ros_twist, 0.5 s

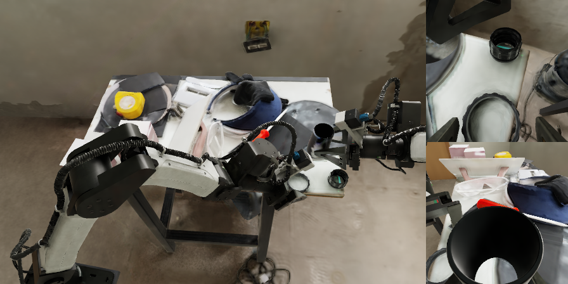R 396 -176 77, 13 95 -27, 99 -13 1, 49. L 310 -126 21, 32 -76 -57, -92 -39 0, 74. Camera -58 -43 710, 55 17 -82, 18 -98 -9

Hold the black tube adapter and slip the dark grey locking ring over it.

right_twist: {linear: {x: 0.000, y: 0.000, z: 0.000}, angular: {x: 0.00, y: 0.00, z: 0.00}}
right_gripper: {position: 0.039}
left_twist: {linear: {x: 0.001, y: -0.002, z: -0.015}, angular: {x: 0.01, y: 0.00, z: 0.00}}
left_gripper: {position: 0.074}
